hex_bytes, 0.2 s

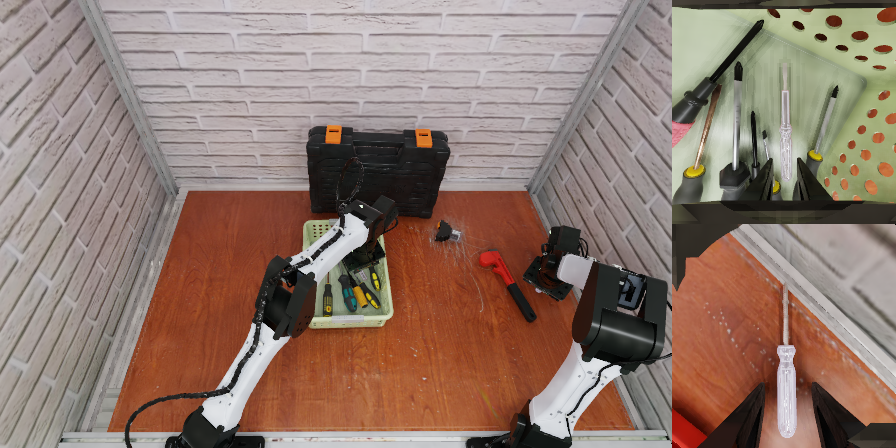R 552 876 521, 34 87 34, 73 -1 -69, 46. L 65 856 559, -1 99 17, 91 -6 41, 24. Camera 891, 0 77 64, 100 0 0

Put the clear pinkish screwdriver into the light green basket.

8008008008008008007F0800800800800800800BD2
